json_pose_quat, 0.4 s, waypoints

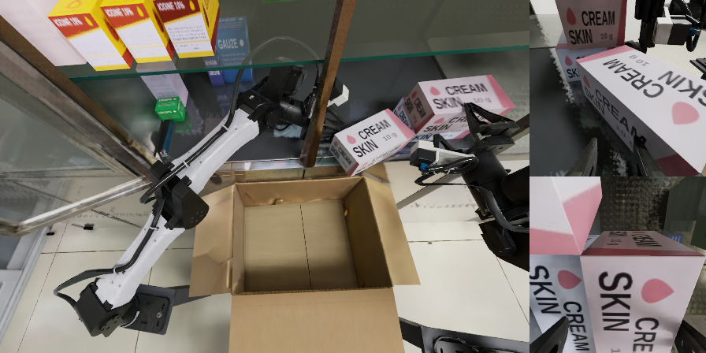R 455 -305 213, 98 19 -2, 2 0 100, 91. L 469 -82 165, -10 -95 -29, -99 10 2, 30. Camera 120 35 600, 41 11 -90, 12 -99 -7
{"right": {"position": [0.455, -0.305, 0.213], "rotation": [0.444, 0.455, 0.551, 0.541], "gripper": 0.091}, "left": {"position": [0.469, -0.082, 0.165], "rotation": [0.446, 0.545, -0.591, 0.392], "gripper": 0.030}}

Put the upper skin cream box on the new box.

{"right": {"position": [0.435, -0.308, 0.216], "rotation": [0.450, 0.458, 0.546, 0.538]}, "left": {"position": [0.477, -0.070, 0.173], "rotation": [0.428, 0.570, -0.562, 0.419]}}
